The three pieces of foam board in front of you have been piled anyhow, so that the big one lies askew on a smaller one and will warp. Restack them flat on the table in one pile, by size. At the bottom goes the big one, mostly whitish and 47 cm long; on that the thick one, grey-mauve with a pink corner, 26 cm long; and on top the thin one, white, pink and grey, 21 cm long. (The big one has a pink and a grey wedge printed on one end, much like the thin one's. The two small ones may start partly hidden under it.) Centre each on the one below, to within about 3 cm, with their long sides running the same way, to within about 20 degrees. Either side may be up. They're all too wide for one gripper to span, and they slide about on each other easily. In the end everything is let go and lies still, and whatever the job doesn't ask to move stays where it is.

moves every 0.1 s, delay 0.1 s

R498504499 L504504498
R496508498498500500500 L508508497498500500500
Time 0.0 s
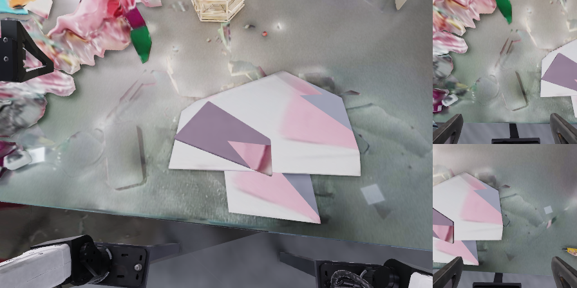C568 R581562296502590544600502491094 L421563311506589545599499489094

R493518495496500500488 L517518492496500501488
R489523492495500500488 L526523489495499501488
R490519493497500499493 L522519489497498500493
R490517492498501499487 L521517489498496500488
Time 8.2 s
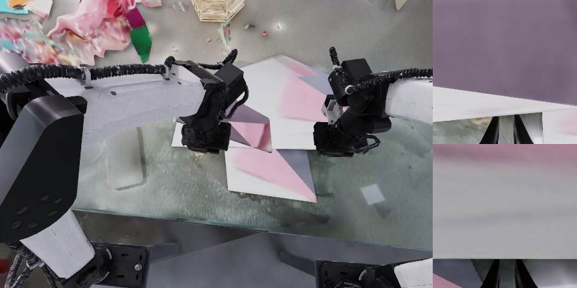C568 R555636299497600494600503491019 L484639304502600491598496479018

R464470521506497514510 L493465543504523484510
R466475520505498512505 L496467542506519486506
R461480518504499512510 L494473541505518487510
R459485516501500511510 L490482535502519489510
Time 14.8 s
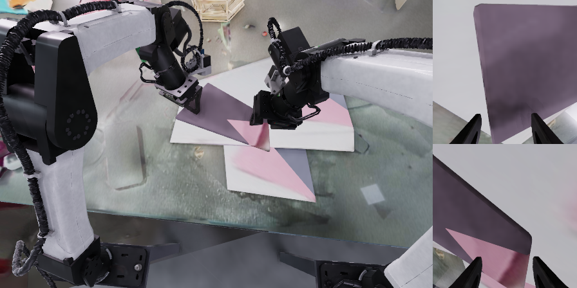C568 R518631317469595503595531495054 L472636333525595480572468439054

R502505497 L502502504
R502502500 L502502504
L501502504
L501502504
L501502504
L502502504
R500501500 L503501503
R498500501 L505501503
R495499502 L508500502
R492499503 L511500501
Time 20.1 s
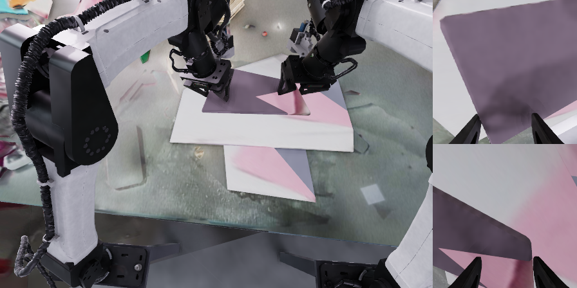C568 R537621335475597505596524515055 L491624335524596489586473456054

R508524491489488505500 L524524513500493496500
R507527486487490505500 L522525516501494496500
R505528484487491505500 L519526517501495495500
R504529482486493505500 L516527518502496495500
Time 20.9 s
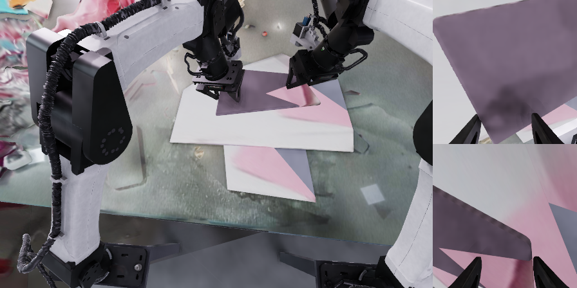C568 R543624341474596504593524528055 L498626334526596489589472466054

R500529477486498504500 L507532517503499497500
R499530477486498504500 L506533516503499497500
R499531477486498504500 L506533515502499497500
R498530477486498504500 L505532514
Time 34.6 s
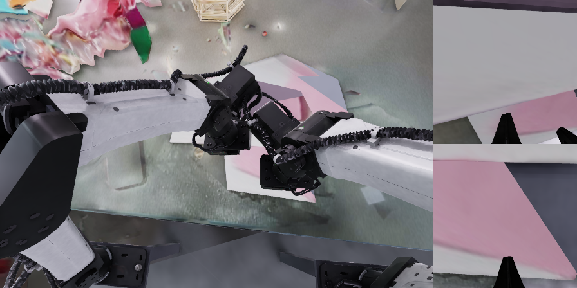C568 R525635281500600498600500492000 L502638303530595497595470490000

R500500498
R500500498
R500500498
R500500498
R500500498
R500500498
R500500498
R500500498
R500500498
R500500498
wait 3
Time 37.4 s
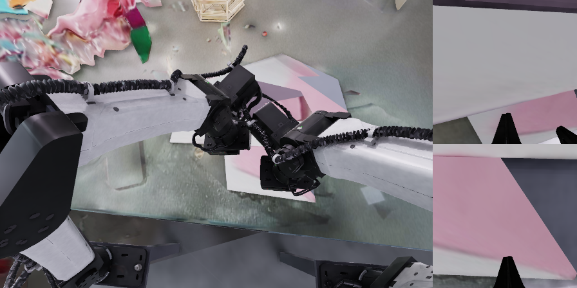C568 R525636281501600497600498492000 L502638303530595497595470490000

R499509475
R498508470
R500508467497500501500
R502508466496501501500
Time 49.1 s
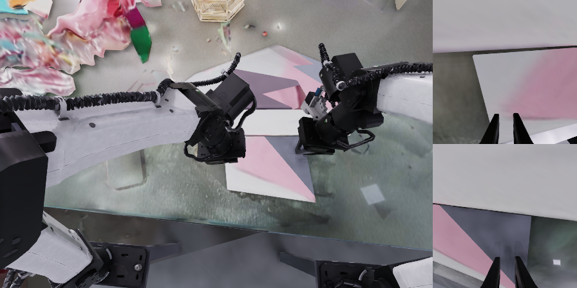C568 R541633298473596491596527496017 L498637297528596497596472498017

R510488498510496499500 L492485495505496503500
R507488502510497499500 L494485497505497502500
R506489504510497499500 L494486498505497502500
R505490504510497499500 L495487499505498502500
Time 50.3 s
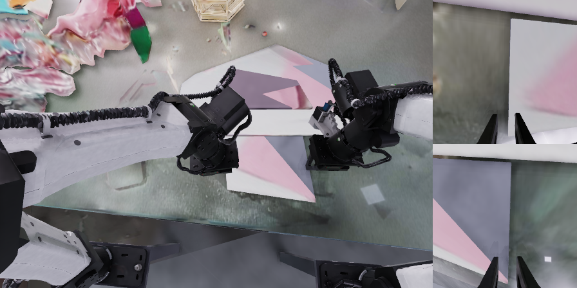C568 R546634289476596489597524501019 L493638292523597497597477504019

R500490516511500500500 L503484506507500499500
R500490516511500500500 L503484506507500499500
R500491515510500500500 L502486505506500499500
R499495512508500500500 L501491504503500500500
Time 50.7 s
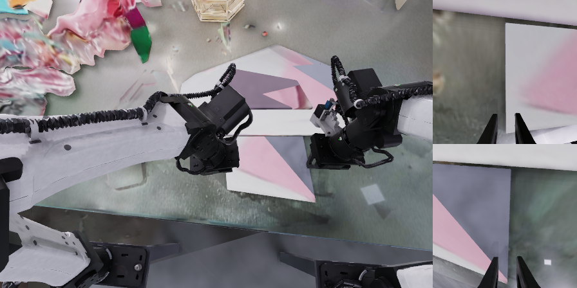C568 R547632291476597493597524502019 L494636292524597500597476503019

R500499507504500500500 L500497503
R500501503
hold
hold
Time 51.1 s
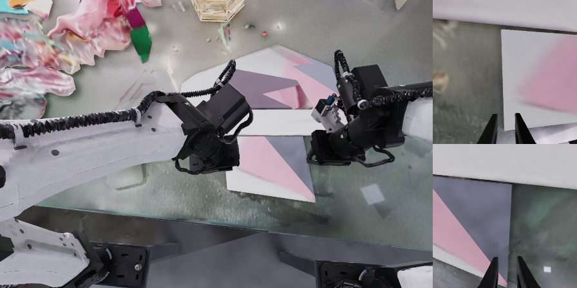C568 R547631293476597498597524504019 L494634293524597503597476502019

hold
hold
hold
L499502499
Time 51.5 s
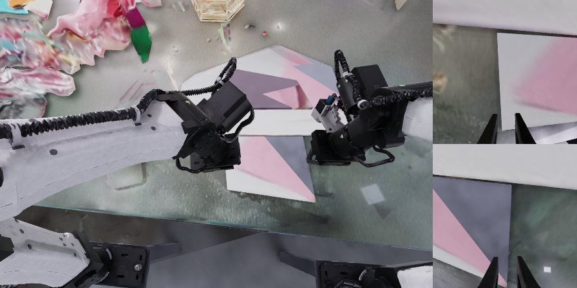C568 R547631293476597498597524504019 L494633294524597504597475502019

L499503498
L499503499
L499503499
L499503499
L499502499
L499502499
L499502499
L500502499
hold
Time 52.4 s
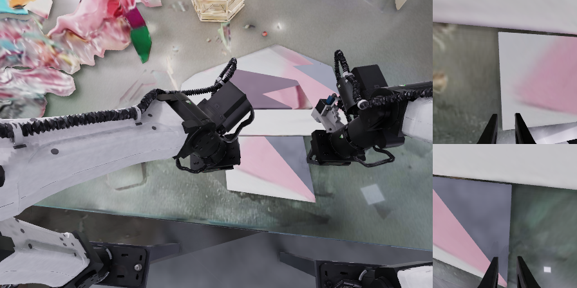C568 R547631293476597498597524504019 L494634293524597503597476502019

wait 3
R499501501
R498501502 L500501500
R497503503 L501504500
R496505504 L502506500
R495508504500501500500 L503508500
R495509504 L503509500
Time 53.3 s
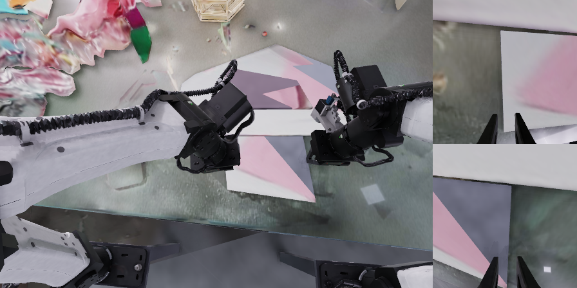C568 R547632293476597498597524504019 L494635293523597502597477503019

R496507503 L504507501
R496508501 L504507501
R497510498 L504508500
R497510497 L504508500
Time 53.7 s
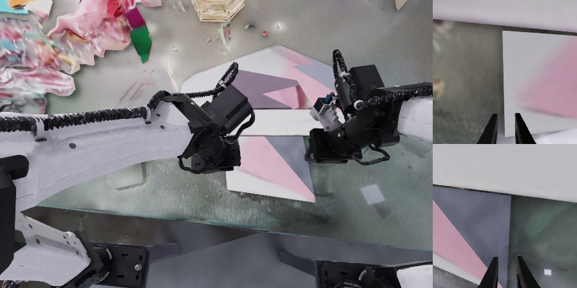C568 R546633295476597500597524504019 L494637293522597501597478503019

R497510496 L503508499
R497509495 L502508498
R497508495 L501507498
R497507494 L500506497
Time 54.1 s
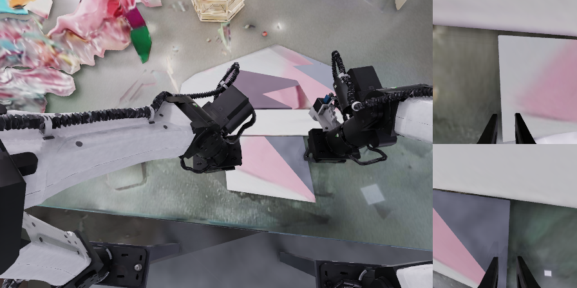C568 R546634296476597500597524504019 L495637294523597502597477503019

R497506494 L500506497
R497506494497501500500 L500506496
R497506494497501500500 L499506496
R497505494 L499505497
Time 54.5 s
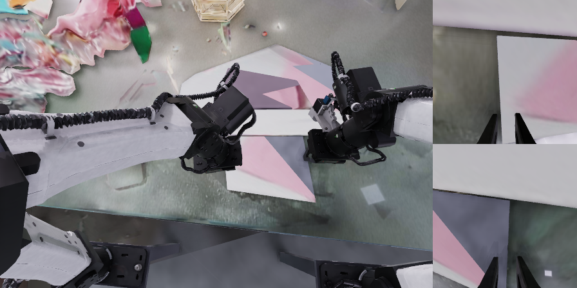C568 R546635295476597500597524503019 L495638294523597502597477502019

R498503496 L500502499
R498501498
R498501498
R497501498 L502501500
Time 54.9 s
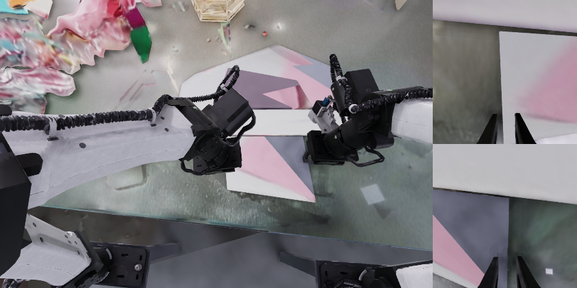C568 R546636295476597499597524502019 L495639293523597502597477503019

R495501497 L503501500
R493500497 L506500500
R490500497 L509500500
R487499497 L511499501
R487498497 L513498501
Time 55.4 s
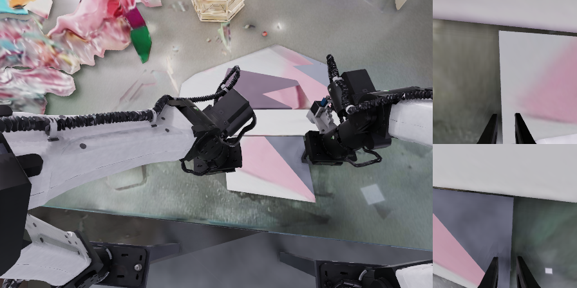C568 R545636294477597499597523503019 L495639293523597502597477503019

R490498499 L512498502
R490498499 L513497503
R490498499 L513497503
R490497499 L512497503
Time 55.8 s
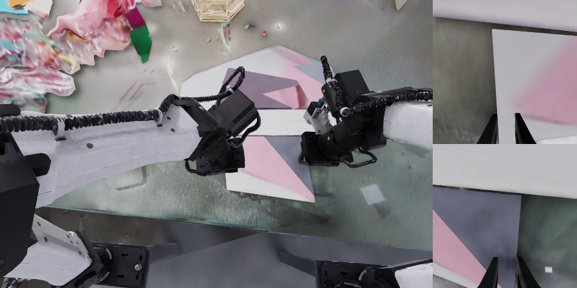C568 R543636294479598499598521501019 L496639293521598502598479504019

R490497499500499503500 L513497503501501497500
R490497499500499503500 L512497503501501497500
R490496498500498504500 L512496502501501497500
R490495498500498504500 L512495501501501497500
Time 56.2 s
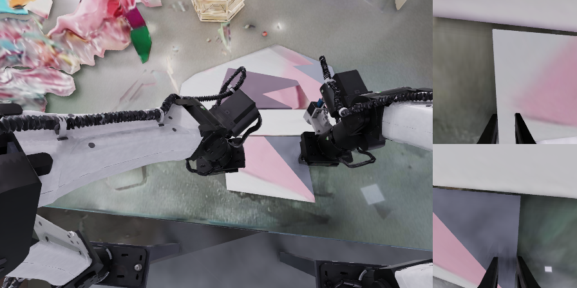C568 R543636294480598499598520501019 L496639293520598502598480504019

R490490496500498504500 L512490500501501497500
R490485495500498504500 L512485499501501497500
R490476496500498504500 L512476498501501496500
R490467496500499504500 L512468499501501496500
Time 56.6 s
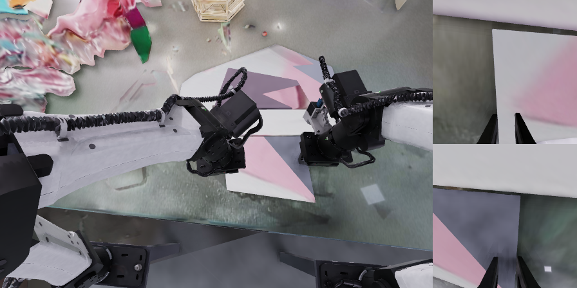C568 R543636294480598498598520501019 L496639292519598502598481504019

R490463499501499505500 L513463502501501495500
R491463502503499505500 L513460505502501494500
R491471502502499505500 L513464505503501493500
R491478501502499505500 L514469505504501492500
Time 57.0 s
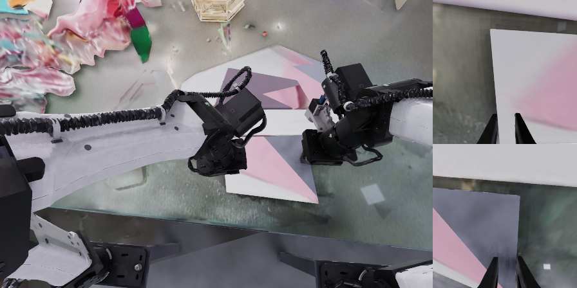C568 R543630293480598497598520501019 L496636291516599500599484504019

R491482501502499505500 L514473505504501492500
R491483502502499505500 L514475506504501493500
R491483502502499505500 L514475505504501493500
R491483502502499505500 L513475505504501493500
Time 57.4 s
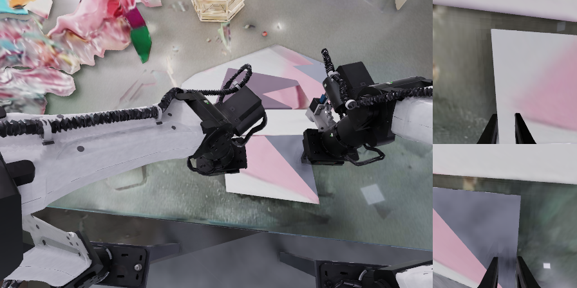C568 R543629293480598497598520501019 L496634291516599500599484504019

R491484503503499505500 L513477506504500493500
R491489503502499505500 L513483506503500493500
R492494502501499504500 L513490506502500494500
R492498501500499504500 L513495506502501494500
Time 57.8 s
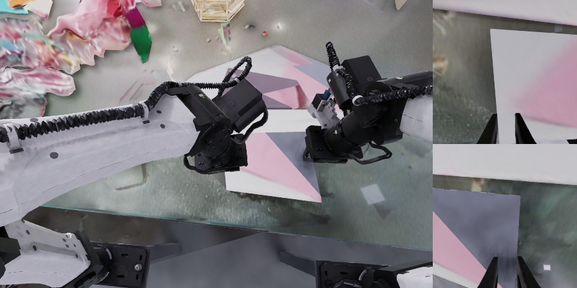C568 R543626293480598499598520502020 L496630291518598501598482504019

R492499501500499504500 L512496505502501494500
R492499501500499504500 L513497505502501494500
R492499501500499504500 L512497505502501494500
R492499505500499504500 L512497509502501494500
R492499509500499504500 L512497513502501494500
R492499518500499504500 L512496522502501494500
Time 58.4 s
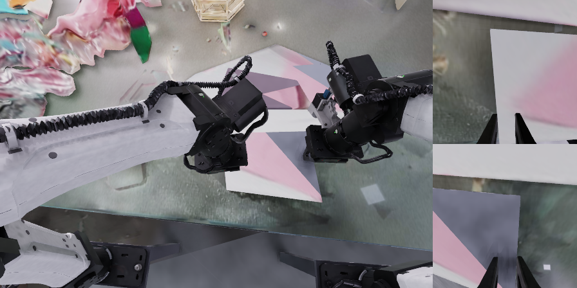C568 R543625293480598499598520502020 L496629291518598501598482504019

R493502525500500504500 L512497531502501494500
R494506535499500504500 L513500542502502494500
R495508539498499503500 L514505548501504495500
R495509529497498503500 L513509537500505496500
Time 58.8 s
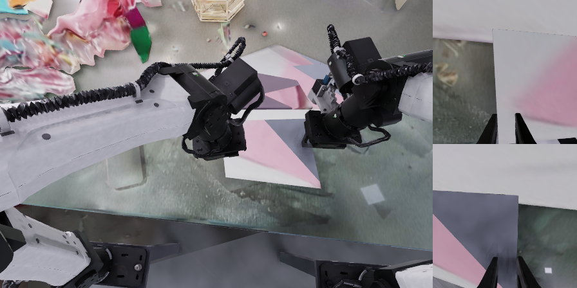C568 R542623302479598501598521501020 L495626300519598503598481506019

R494508529497498503500 L512509536500505495500
R494509529496498503500 L512510536499506495500
R495510530496498503500 L512510537499505495500
R495511532496498503500 L512512540498505495500
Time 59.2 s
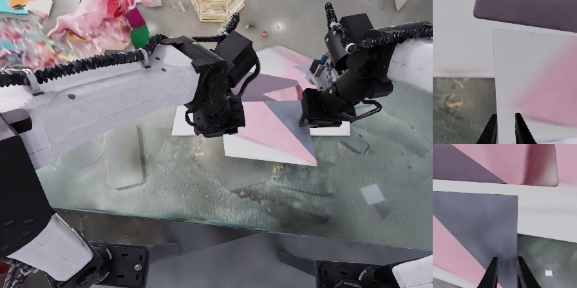C568 R542622314479598503598521500020 L495625312518598505598481506020

R495512532495497503500 L512513539497506496500
R495512525494497503500 L511514530496506496500
R495514525494497503500 L510515530496506496500
R494515524493497503500 L509516529495506496500
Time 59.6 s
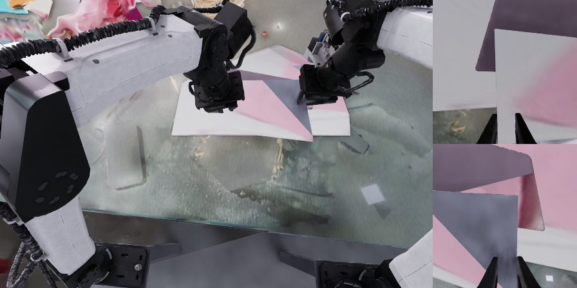C568 R543621328479598506598521500020 L496624326519598508598481505020

R494515529493497503500 L510517533494506496500
R494517529493497503500 L509519533494506496500
R494518513492497503500 L509521516492506496500
R494520508491497503500 L508523510491506497500
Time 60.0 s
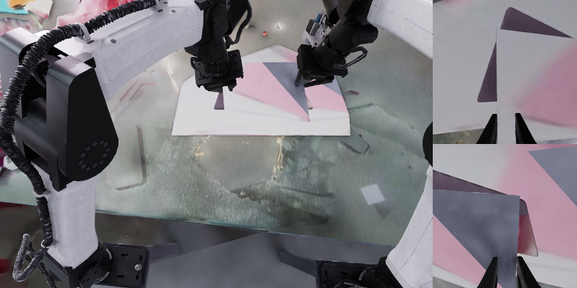C568 R543620341479598507598521500020 L496622340519598511598480504020

R494521506491497503500 L508524506491506497500
R494521507492497503500 L508525505491505497500
R494524506493497503500 L507529503491505497500
R495526503492497503500 L507530500490505497500
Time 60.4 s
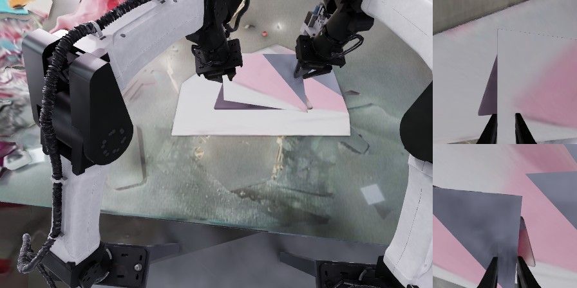C568 R543620346480598506598520500020 L496622347520597511598480503020

R495526503493497503500 L507531500490504497500
R495527501493497503500 L506533498490504497500
R495528498493497504500 L505534495490504497500
R496528498493497504500 L505534493491504498500
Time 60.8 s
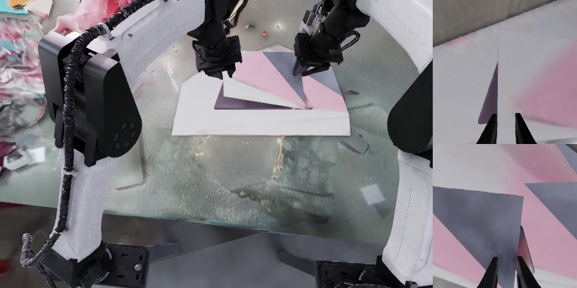C568 R543621349480598505598520500020 L496623350520597510598479503020

R496529497494497503500 L505534492491504498500
R497529497494498503500 L505535492492504498500
R497528496495498503500 L505535492492504497500
R498529496495498503500 L505535492492504497500
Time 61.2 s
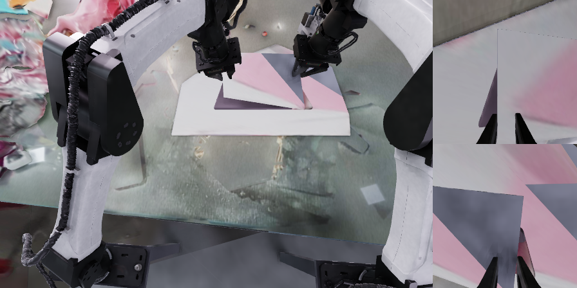C568 R543623349479598503598521500020 L496625350520597509598479502020

R497529496495498503500 L505535492492504498500
R497529495494498502500 L504535491492503498500
R497529495495498502500 L504535491492503498500
R497528495495498502500 L504535491492503498500
R497528495495498502500 L504535491492503498500
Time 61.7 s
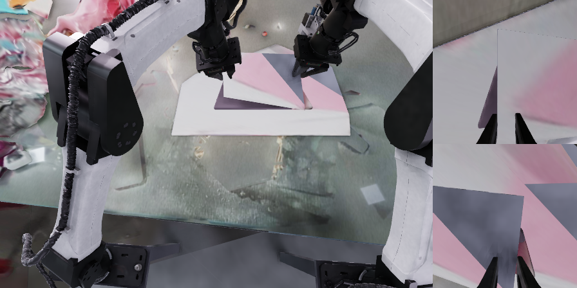C568 R544623349479598503598521500020 L496625350521597509598479502020

R497524496495498502500 L504531492492503498500
R496516498497498502500 L503521494494502498500
R497506500 L503508496497502498500
R497498501 L503498499
